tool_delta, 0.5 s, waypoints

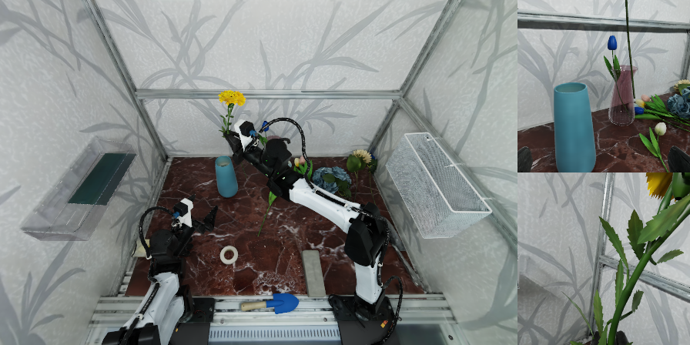R -97 443 528, -76 -23 60, 64 -12 76, 4. L -190 641 392, 45 -11 89, 89 0 -45, 94. Camera 882, 0 77 64, 100 0 0

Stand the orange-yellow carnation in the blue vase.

R537491527504541495496 L500500500500500500501
